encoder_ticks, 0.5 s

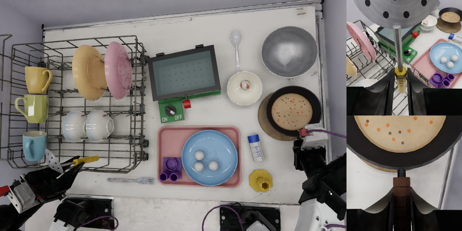R joints -45 79 38 -20 -29 -47, 245 -464 60, 64 4 -77, 15 -99 7, 19. L joints -18 34 47 -21 27 4, 215 157 331, 70 -70 -13, -71 -71 -1, 16. Camera 288 -206 876, 8 19 -98, 0 -98 -19
1542,2946,2476,1824,1722,1510,19,1846,2439,2585,1811,2355,2096,16

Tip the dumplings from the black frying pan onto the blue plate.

1537,2952,2447,1838,1703,1519,0,1846,2439,2585,1811,2355,2096,0
